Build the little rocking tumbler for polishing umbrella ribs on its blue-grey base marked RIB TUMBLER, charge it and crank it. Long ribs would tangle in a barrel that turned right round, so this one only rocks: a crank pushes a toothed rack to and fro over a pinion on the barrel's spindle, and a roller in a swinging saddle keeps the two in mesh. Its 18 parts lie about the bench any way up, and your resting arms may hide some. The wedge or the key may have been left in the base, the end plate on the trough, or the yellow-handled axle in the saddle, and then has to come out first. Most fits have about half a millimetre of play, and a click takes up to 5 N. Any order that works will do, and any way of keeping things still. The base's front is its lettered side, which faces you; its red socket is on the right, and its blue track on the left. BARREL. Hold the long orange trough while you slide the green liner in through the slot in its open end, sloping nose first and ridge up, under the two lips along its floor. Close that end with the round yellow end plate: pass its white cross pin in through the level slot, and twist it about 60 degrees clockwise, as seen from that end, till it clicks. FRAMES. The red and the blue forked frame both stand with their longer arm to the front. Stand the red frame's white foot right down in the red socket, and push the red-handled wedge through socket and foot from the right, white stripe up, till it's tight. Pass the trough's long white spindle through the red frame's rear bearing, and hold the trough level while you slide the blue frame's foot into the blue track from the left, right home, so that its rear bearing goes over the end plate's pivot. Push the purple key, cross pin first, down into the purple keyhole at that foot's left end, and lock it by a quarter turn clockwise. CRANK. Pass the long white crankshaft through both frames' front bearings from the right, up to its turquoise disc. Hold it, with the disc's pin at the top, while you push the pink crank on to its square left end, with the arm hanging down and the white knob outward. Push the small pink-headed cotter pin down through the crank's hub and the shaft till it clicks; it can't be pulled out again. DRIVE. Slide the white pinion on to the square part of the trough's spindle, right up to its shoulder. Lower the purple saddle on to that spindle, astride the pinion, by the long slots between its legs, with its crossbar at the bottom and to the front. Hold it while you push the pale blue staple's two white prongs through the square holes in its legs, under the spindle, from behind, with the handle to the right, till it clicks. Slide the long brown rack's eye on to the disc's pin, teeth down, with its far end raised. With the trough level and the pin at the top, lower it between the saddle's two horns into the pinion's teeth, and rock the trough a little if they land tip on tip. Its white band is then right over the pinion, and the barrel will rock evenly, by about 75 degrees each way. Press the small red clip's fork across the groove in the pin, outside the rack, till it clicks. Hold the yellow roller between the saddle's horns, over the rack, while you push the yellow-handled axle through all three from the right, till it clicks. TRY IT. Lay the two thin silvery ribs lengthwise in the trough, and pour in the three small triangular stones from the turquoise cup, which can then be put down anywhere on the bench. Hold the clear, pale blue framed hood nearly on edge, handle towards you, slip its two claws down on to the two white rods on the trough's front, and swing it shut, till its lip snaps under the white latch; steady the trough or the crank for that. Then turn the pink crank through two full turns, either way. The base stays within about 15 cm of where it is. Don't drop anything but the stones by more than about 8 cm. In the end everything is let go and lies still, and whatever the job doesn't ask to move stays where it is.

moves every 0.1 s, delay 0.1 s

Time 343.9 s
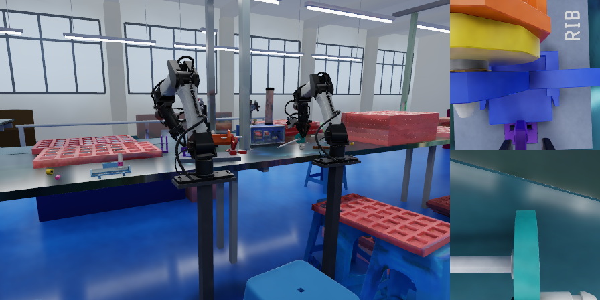C510 R617558671511599507572487569010 L452550572546589500512494401019

R476467478504509499490 L505461487503484495500
R471471472504510499490 L511465487503484495500
R468467470506510499490 L514467486503483494500
R471465471509511499490 L513471487503483494500
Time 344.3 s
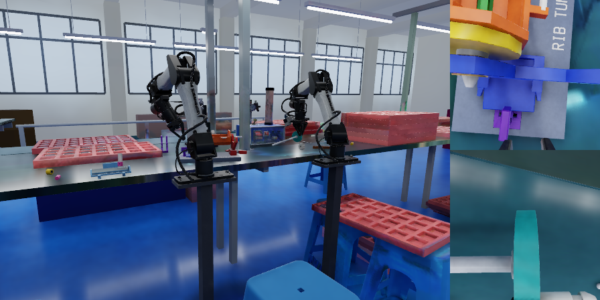C510 R608555664511599505575489566010 L454542568550586507525493403019

R475467469509512499490 L514474485502482493500
R484472481509510498490 L509478492503487496500
R484473484510510499490 L509478493504487496500
R484475480510510499490 L510478492504486495500
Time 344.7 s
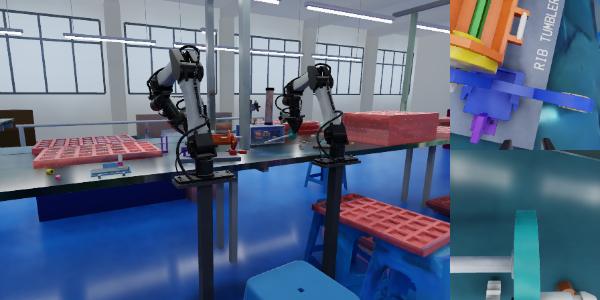C510 R599551655511599505578488562010 L458538563555583513537489408019

R481475471510511499490 L512478487504484494500
R485475480510509499490 L507479494505487497500
R485475480511509499490 L507479495505487497500
R487477477512510500490 L509480494505486496500
